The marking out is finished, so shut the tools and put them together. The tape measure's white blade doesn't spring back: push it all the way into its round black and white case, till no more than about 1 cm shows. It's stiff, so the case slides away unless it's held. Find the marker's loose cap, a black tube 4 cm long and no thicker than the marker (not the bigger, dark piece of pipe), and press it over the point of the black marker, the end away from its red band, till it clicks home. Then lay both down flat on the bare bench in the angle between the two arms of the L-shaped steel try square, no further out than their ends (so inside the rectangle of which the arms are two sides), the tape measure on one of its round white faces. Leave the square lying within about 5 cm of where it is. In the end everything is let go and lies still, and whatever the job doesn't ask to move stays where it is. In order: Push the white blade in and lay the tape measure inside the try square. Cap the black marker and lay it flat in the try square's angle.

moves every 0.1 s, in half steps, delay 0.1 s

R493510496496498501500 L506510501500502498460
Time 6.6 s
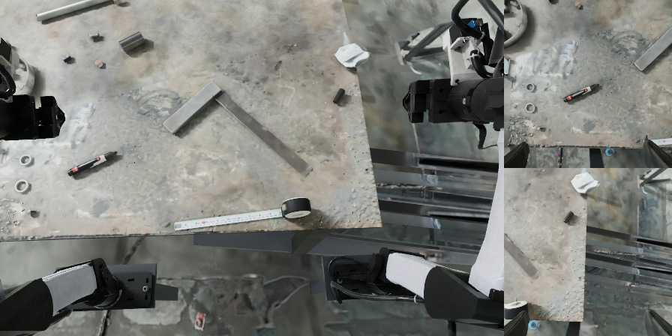C570 R578639333500586551600496507092 L408644326500589546600498504092

R484518490491498502500 L509520504501502494460
R466538479481496503500 L521540507503506488460
R452554471474494506500 L532548510507508481460
R461546475478498505500 L534536505509508482460
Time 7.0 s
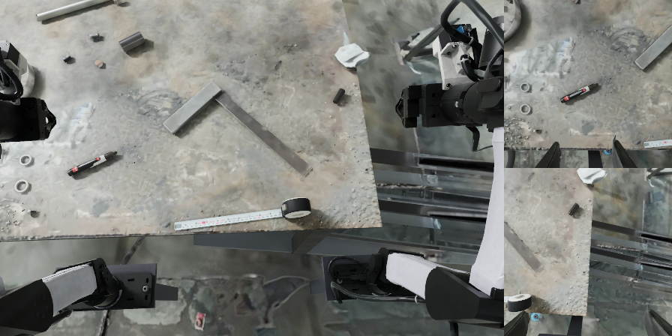C570 R575643330497590544599499510092 L409650327503590544600495504031

R461548474476500504500 L538536504509508480478
R458550471474498506500 L540540506512510478500
R456552470472498505500 L542542505510510478500
R454556472472498505500 L544546507508510475500
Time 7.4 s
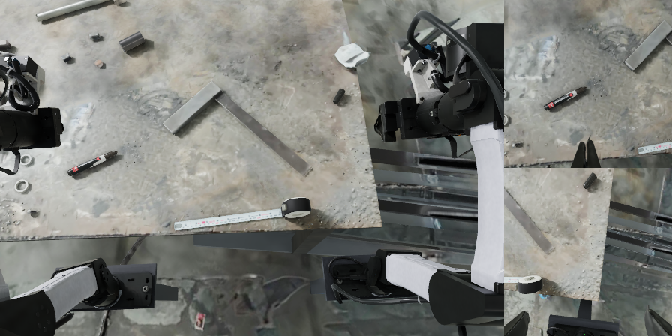C570 R568651325493595531599503514092 L413659329512588546599487500000

R450562471469498507500 L545548510510510476500
R452560471469498507500 L546544508510510476500
R450560469467498506500 L548546504508512475500
R446562468467498508500 L550546507511512474500
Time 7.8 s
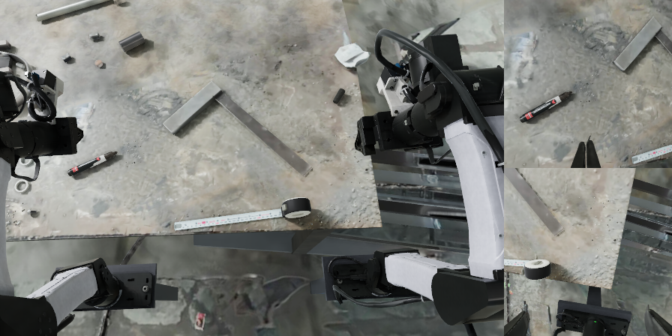C570 R561660321491598516598507517092 L417670330522585548597477496000

R446560468469498509500 L548542506508512475500
R444560467468498510500 L548544504509512473500
R442560469468498510500 L549544509509512473500
R443556473470498511500 L548544506507512473500
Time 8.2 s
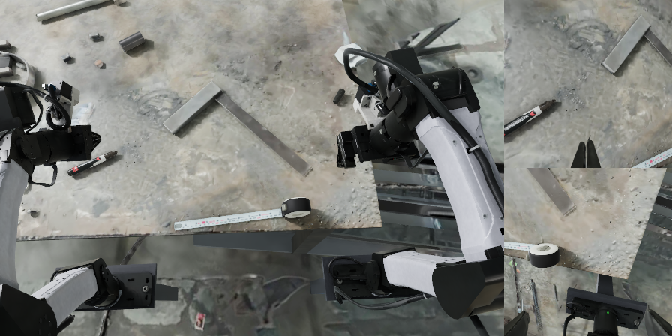C570 R554670315489599498598511518092 L422680332533580550594468491000

R442558470468498512500 L548548506507512473500
R440560468466498512500 L549556509505514472500
R442558469468498510500 L548556504501514473500
R442560469468498510500 L549556502501514473500
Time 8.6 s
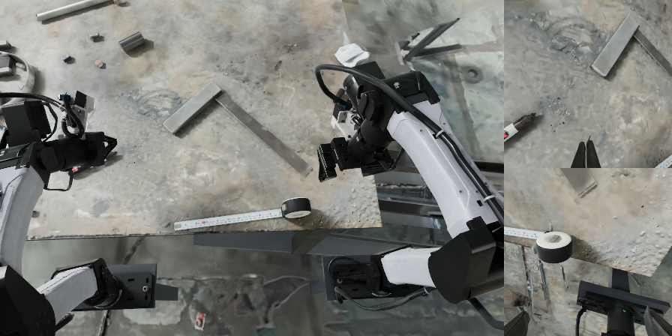C570 R546679311486597481597518519092 L428689334543574551590459485000

R442558469468498510500 L547552504503512472500
R446554468468498510500 L545550501503512474500
R459536475477500511500 L536532497499510479500
R466530479481500510500 L532524496501510482500
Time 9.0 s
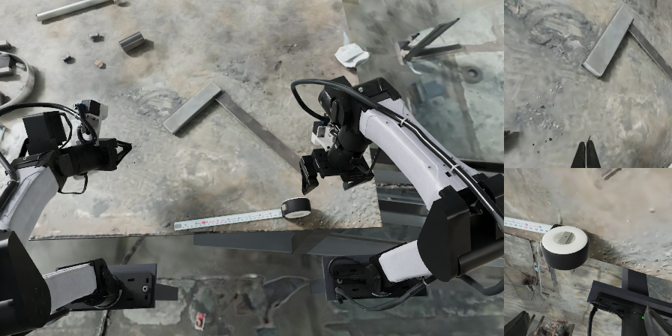C570 R539689307484593466595523518092 L432699336552569550585450480000

R467530483483500508500 L529518501504508483500
R470532482482498508500 L527522499502508484500
R473528483482500506500 L526522496500508484500
R477522486486500507500 L523516498500508485500
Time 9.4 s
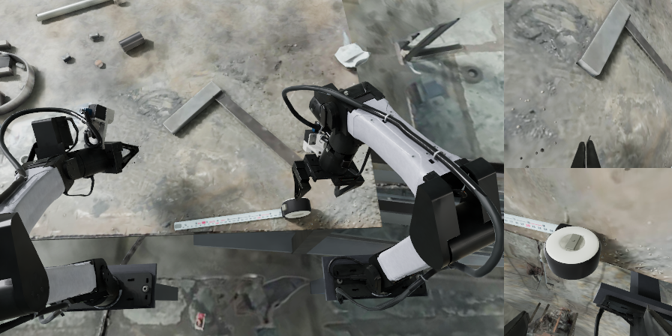C570 R536693305482589459595527517092 L435704337557565550581446478000

R477520486488500505500 L523512498501508488500
R479518486488500505500 L521508497501506488500
R481518487488500505500 L521508497501506488500
R481518487488500505500 L519510497501506490500
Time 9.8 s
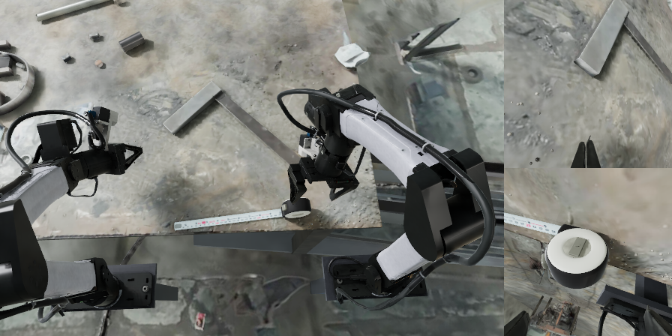C570 R534696304481587455594529517092 L436707337560563550579443476000

R482516489489500503500 L517508496501506490500
R484510490491500504500 L516502496500506492500
R487506493495500503500 L516498496502506492500
R489504495 L513496497501504494500
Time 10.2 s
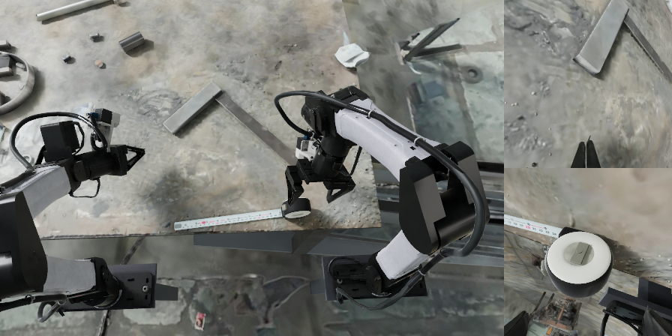C570 R533698304481586453594530516092 L437708337561562549578442476000

R489504495 L513496497501504494500
R489504493 L513496497501504494500
R493504494 L511496499501504496500
R495504495 L507498498
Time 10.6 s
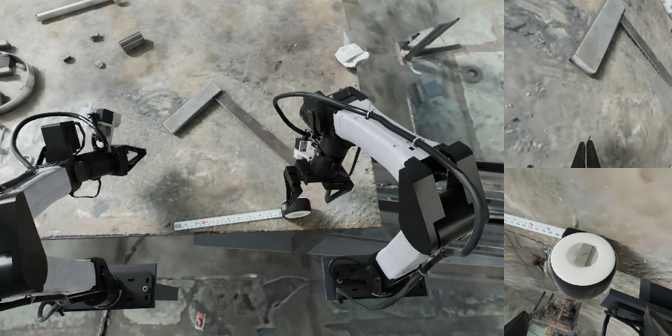C570 R532698303480586452594531516092 L438708337563561549577441475000

hold
hold
hold
hold
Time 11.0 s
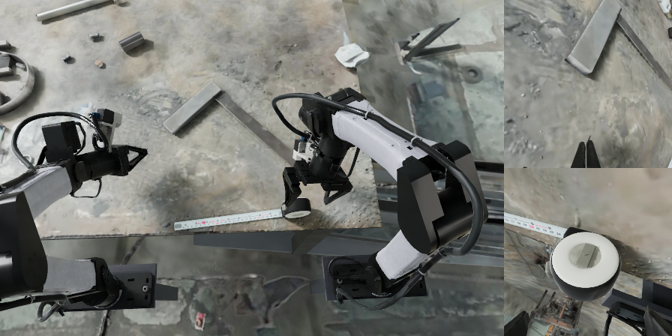C570 R531698303480585451594531516092 L439708337564560548576440474000

hold
R498508500
R494516499
R488530497500502502500
R483542496
R483544494
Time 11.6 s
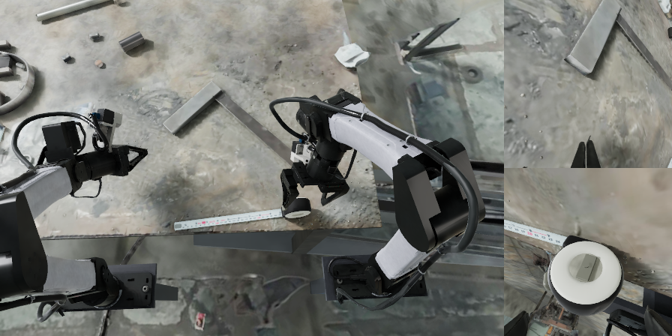C570 R530702303479585452593532516092 L439708337564560548576440474000

R484542492
R487532495
R491524496
R495514497
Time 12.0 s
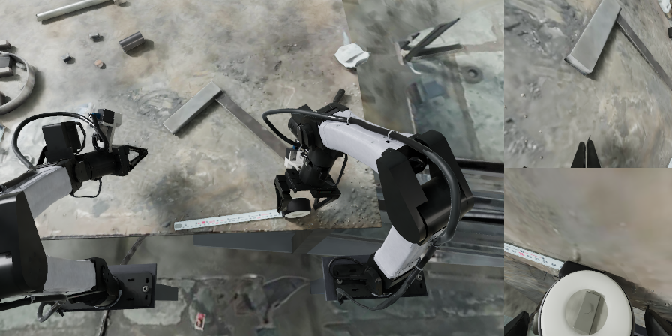C570 R527709302479585452593532515092 L439708337564560548576440474000

R499506498
hold
hold
R500500502500502502463
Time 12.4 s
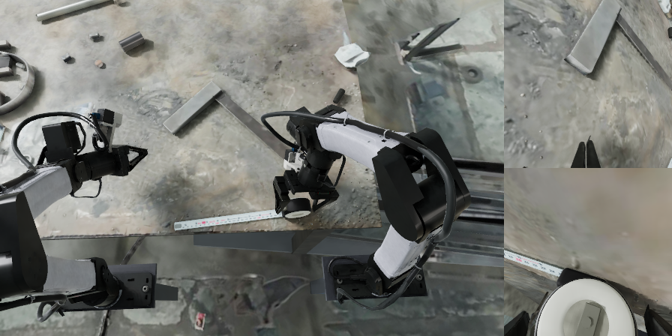C570 R527711302479585452594532515092 L439708337564560548576440474000

R500500502500502502463
R500500500500502500482
R500500500500500500490
R500500500500500500490
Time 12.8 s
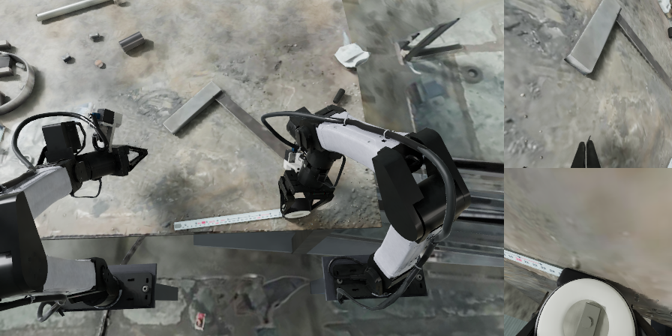C570 R527711302478585451594532515066 L439708337564560548576440474000

R500500500500500500490
R500494502
R500486502
R492468514502506500490
R486448523502512500490
R468434554503524503490
R451428578509534506490
R449438578509534506490
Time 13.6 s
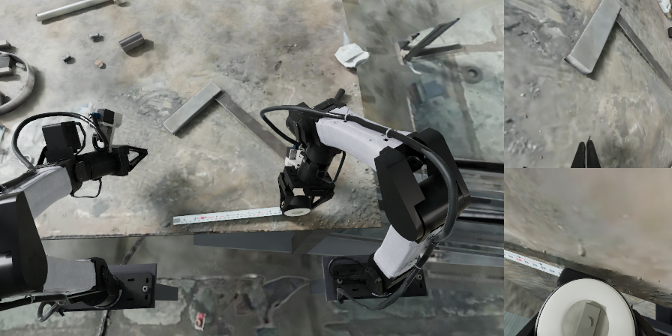C570 R525706304477584451595530508066 L439708337564560548576440474000

R459454562503532505490
R470468546500526502490
R475472539500522502490
R478470538501518504490
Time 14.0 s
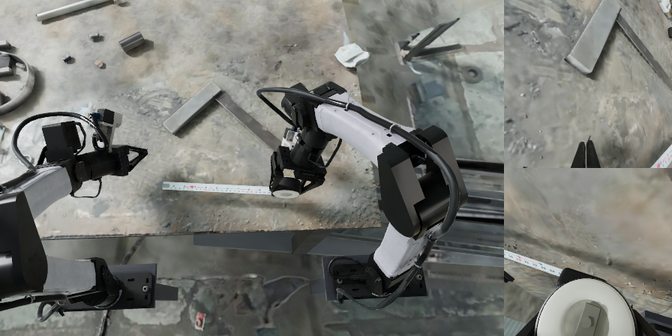C570 R520701312471585456595530496066 L439708337564560548576440474000

R479472534503514505490
R481472532503512505490
R482474530503512505490
R481474532505512505490
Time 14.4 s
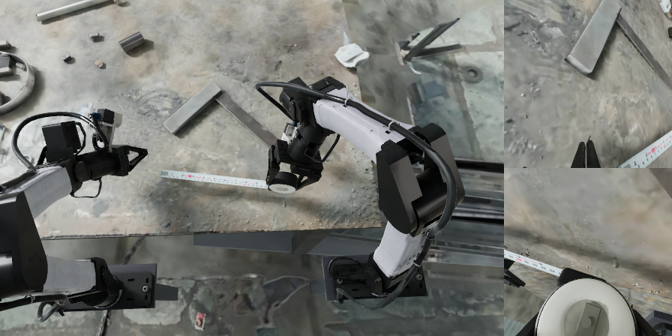C570 R518700314469585457595530490066 L439708337564560548576440474000

R481474532504512507490
R484476529504508507490
R485478525504506507490
R488478522505504505490
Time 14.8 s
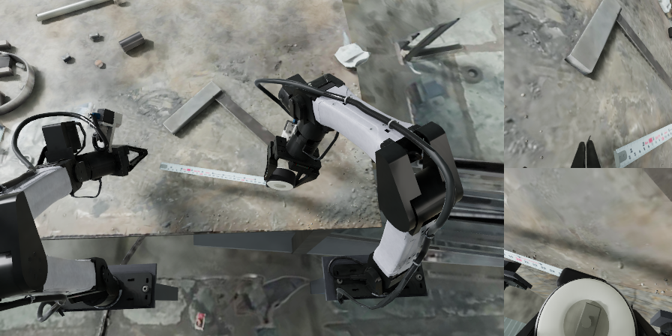C570 R517699316468585458595529486066 L439708337564560548576440474000

R488478522507504506490
R488478522506504508490
R490478522506502508490
R491482518505502505490
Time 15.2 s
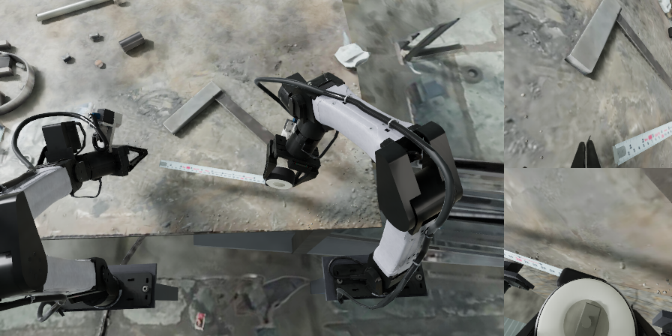C570 R516699317466585459594530485066 L439708337564560548576440474000

R496488509
R498494501
hold
hold
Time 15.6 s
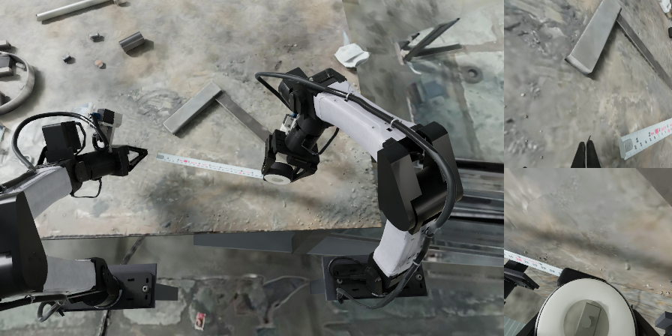C570 R515697319465585460594532485066 L439708337564560548576440474000

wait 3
L504500501
L508502500
L519504499
L527506501500500498500
L532506498
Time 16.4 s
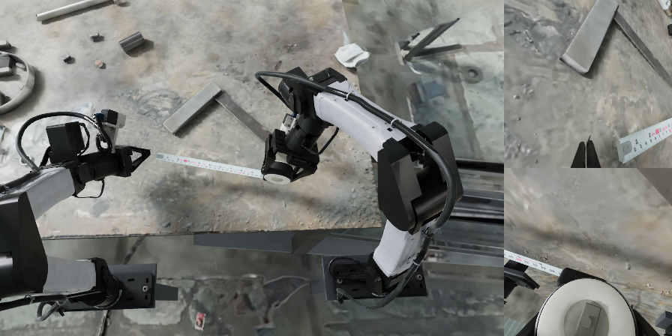C570 R515697319465585460593532485066 L441708336564560548576441472000

L532506498497496495500
L530504495495496497500
L530502497495494497500
L530500497497494497500
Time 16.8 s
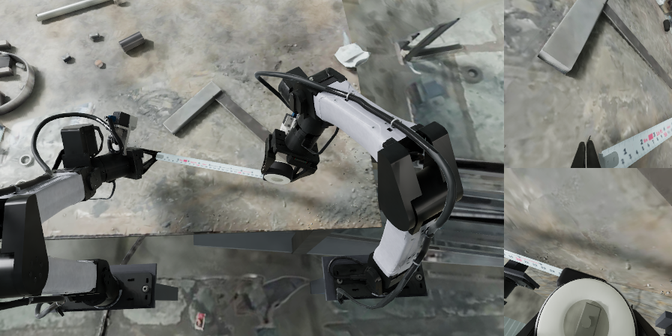C570 R515697319465585460593532485066 L447710335566559547575441470000

L530496497497494497500
L539492493497496495500
L548488492498498493500
L552484491498498493500
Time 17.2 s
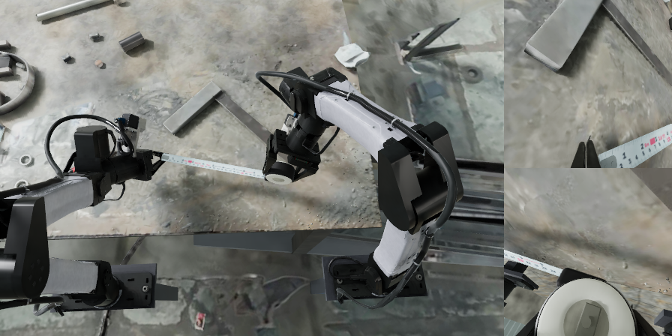C570 R516697319466585460594531484066 L451711335563561547577442472000

L554480491500498494500
L556478492502498492500
L558478492502498492500
L560478491500498492500
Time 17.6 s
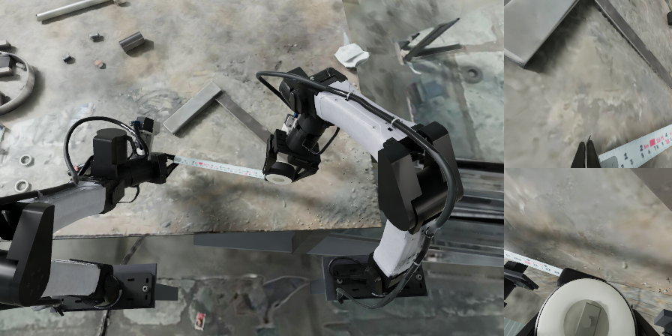C570 R516697319466585460594531484066 L459712333563562547577442473000

L562478491500498492500
L562478491500498492500
L562480493500496492500
L562480493500496492500
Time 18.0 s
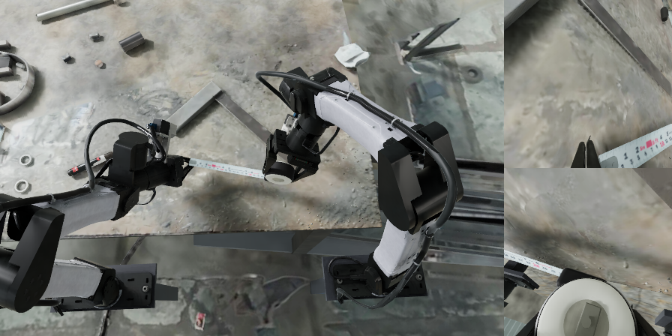C570 R516697318465585460594531484066 L469711331563562547577442472000

L564484494500496492500
L564486494500498494500
L564486494498498493500
L566482499500498494500
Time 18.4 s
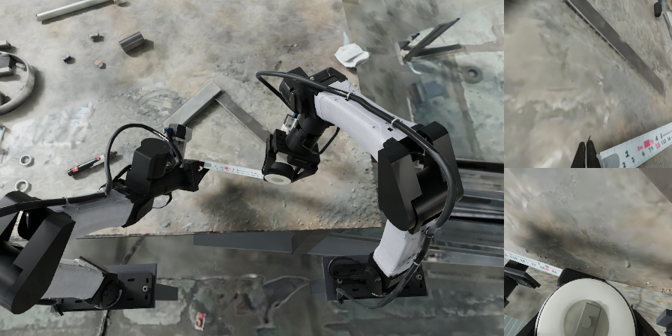C570 R516697318464584460593532484066 L477712328563562547577443473000

L573474506502498490500
L574470511504498491500
L574468511504496491500
L576468511505496489500
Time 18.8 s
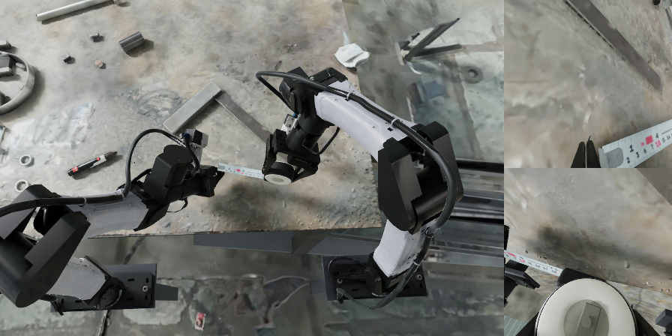C570 R516697318465584460594531484066 L486713325562564545578443473000

L578466510505496489500
L578466510505496489500
L578466510505496489500
L574466511505496489500
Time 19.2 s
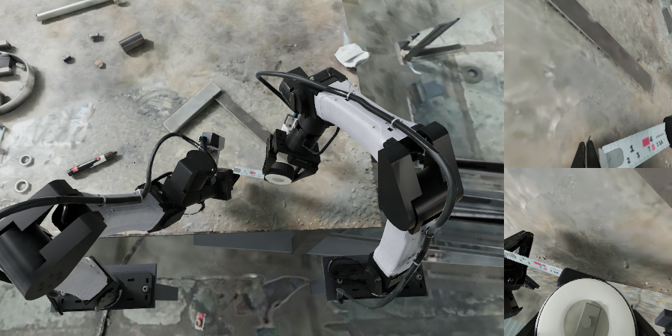C570 R516697318465585460594531484066 L495713324562564545578444473000

L567466513505496489500
L561466514505496489500
L547466516505496489500
L544464515505496489500
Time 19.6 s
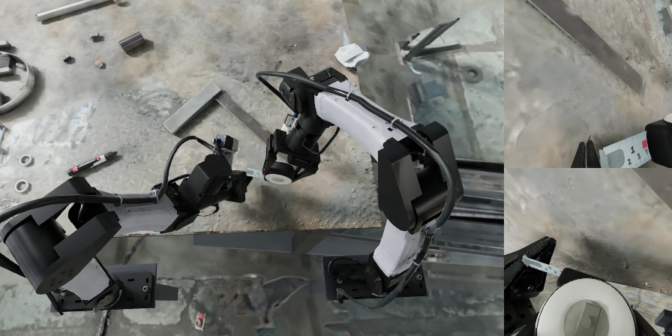C570 R516697319465585460594531484066 L502713323562564546578444473000

L542464515505498489500
L546464514505498489500
L546464514505498489500
L546464514505498489500
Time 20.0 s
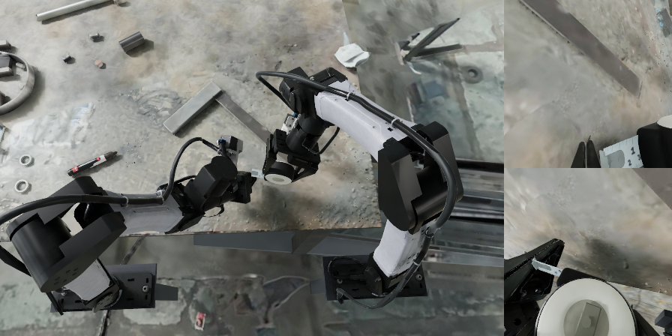C570 R516697319465585460594531484066 L504713322562564546578444473000

L546464514505498489500
L542464515505498489500
L535464517505498489500
L530466518504498491500
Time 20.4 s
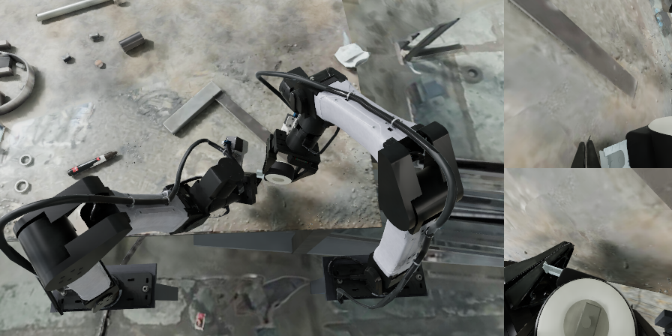C570 R516697319465585460594531484066 L507713322562564546578444473000

L528466518504498491500
L529464516505498489500
L529464516505500489500
L526468513504500491500
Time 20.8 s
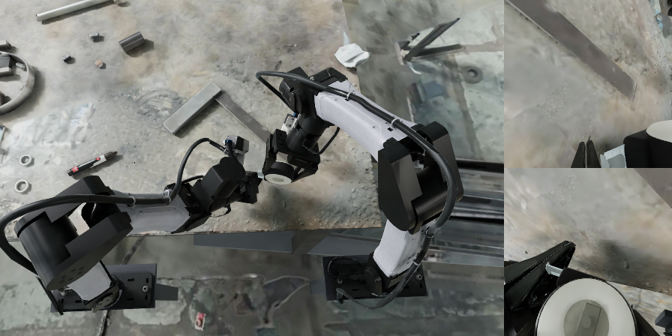C570 R516697318465585460594531484066 L508713323562563547578443474000

L518476509502500492500
L512486503
R504502499 L508490502
R504502499 L506490501
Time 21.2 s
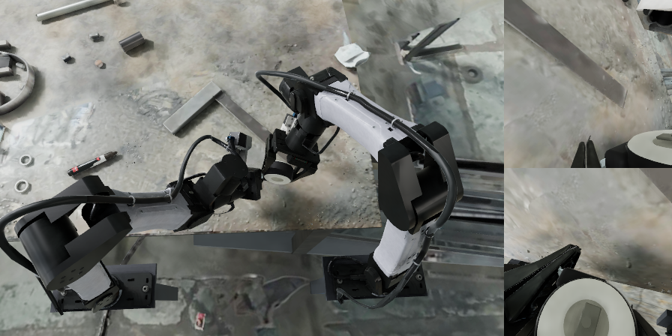C570 R515696319464584460593532484066 L510710324563561548577442474000

R504502499 L506490501
R504502499 L506490501
R504502499 L506492501
R504502499 L506492501
R504502499 L504492501
R504502499 L504492501
R504504499 L504494501
R504504499 L504494501
R504504499 L502494500
R504504499 L501494502
R504504499 L501494502
R504504499 L501494502
R504504499 L501496502
R502504499 L501496502
R502504499 L501496502
R502504499 L501496502
R502504499 L501496502
R502504499 L501496502
R502504499 L501496502
R502504499
R502504499 L489496503
R502504499 L478496507
L448494509
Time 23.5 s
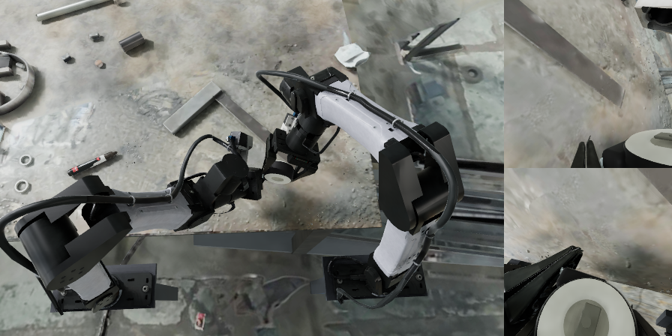C570 R516696319464584460593532484066 L510710324564561547576441473000

R500504498502500499490 L421492511
R500504498 L416494512
R494498499508500502490 L399528492498502516500
R489496501514500502490 L382570476491508529500
